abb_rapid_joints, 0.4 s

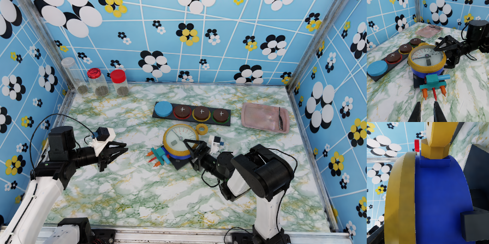R joints 31 113 22 86 -21 89, 322 -43 90, 61 79 -9, -6 -6 -100, 89. L joints 3 55 38 -21 59 34, 254 172 215, 44 -84 -33, -89 -46 0, 15. Camera -93 -31 884, 56 1 -83, 2 -100 1
T_ROB_R: MoveAbsJ [31.1,113.1,22.4,85.8,-21.3,88.6], vmax, fine, tool0;
T_ROB_R: g_MoveTo 88.9;
T_ROB_L: MoveAbsJ [2.7,55.1,37.7,-20.6,59.1,34.4], vmax, fine, tool0;
T_ROB_L: g_MoveTo 15.1;

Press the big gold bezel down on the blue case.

T_ROB_R: MoveAbsJ [31.1,113.3,23.4,85.9,-21.0,88.7], vmax, fine, tool0;
T_ROB_R: g_MoveTo 89.6;
T_ROB_L: g_MoveTo 15.2;
